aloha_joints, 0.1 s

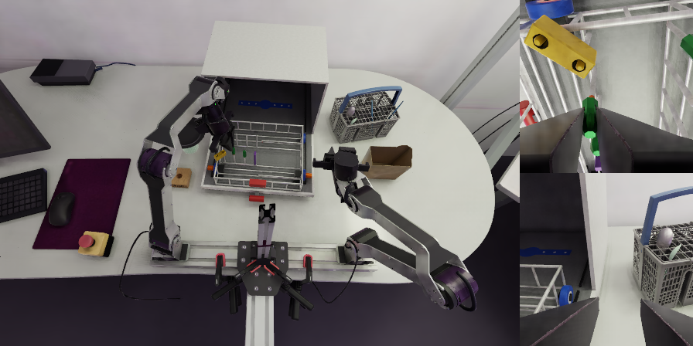R joints 29 52 22 5 29 13, 300 -232 192, 92 -7 -38, -7 -100 0, 29. L joints -18 115 101 -81 22 -95, 324 113 158, -18 -33 -93, 96 -26 -10, 11. Camera -188 14 920, 48 0 -88, 2 -100 1
[-0.323, 2.004, 1.765, -1.422, 0.389, -1.664, 0.12, 0.501, 0.913, 0.382, 0.090, 0.510, 0.234, 0.33]

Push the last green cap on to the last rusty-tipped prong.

[-0.325, 2.001, 1.713, -1.372, 0.387, -1.665, 0.00, 0.501, 0.913, 0.382, 0.090, 0.510, 0.234, 0.34]
